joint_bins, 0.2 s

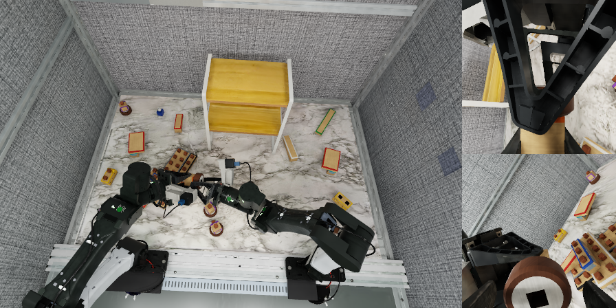R joints 58 92 36 54 -10 54, 219 100 207, 37 93 -4, 53 -25 -81, 82. L joints -19 45 35 -23 28 75, 229 139 207, 54 -69 -47, -67 -1 -75, 31. Camera -91 0 981, 48 0 -88, 4 -100 2

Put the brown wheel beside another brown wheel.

128 129 129 128 128 128 227 128 128 128 128 128 128 0
